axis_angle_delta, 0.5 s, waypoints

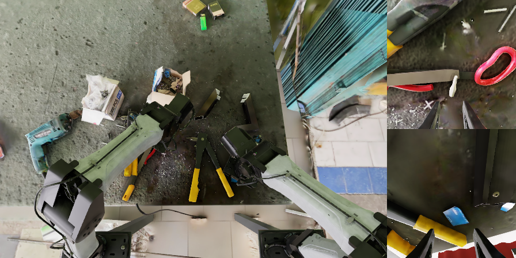R 218 -141 45, -5 4 -100, -49 -87 -1, 51. L 342 112 43, 9 18 -98, 87 -49 -1, 30. Camera 157 3 751, 29 0 -96, -1 -100 0

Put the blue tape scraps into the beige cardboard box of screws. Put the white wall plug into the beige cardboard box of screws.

right position: -0.3 -0.3 -2.6; rotation: -0.73 -0.43 -0.53 1.4; gripper: 5.1
left position: 0.4 0.5 -2.6; rotation: -0.78 0.27 0.57 2.5; gripper: 2.9
